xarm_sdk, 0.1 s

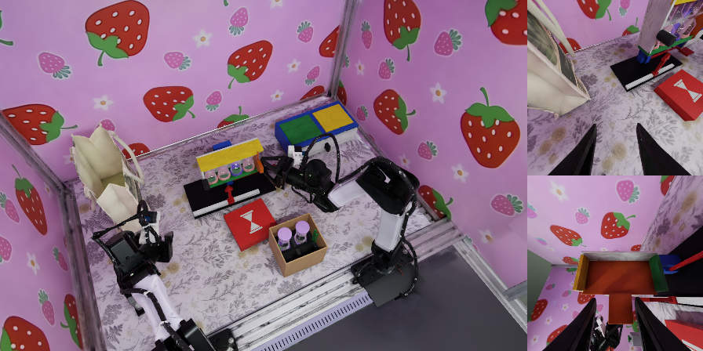R 407 -85 181, 80 60 2, 1 1 -100, 49. L 326 287 157, 70 -42 -57, -51 -86 0, 52. Camera -185 196 1096, 50 -24 -83, -43 -90 -1
right.set_servo_cartesian([406.9, -85.5, 181.4, -89.1, -0.3, -53.1])
right.set_gripper_position(444)
left.set_servo_cartesian([326.0, 287.2, 157.4, 179.6, -54.9, -30.4])
left.set_gripper_position(468)

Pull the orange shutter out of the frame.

right.set_servo_cartesian([406.6, -82.3, 173.7, -90.4, 0.2, -53.1])
right.set_gripper_position(367)
left.set_servo_cartesian([325.9, 287.2, 157.5, 179.7, -54.9, -30.4])
left.set_gripper_position(466)
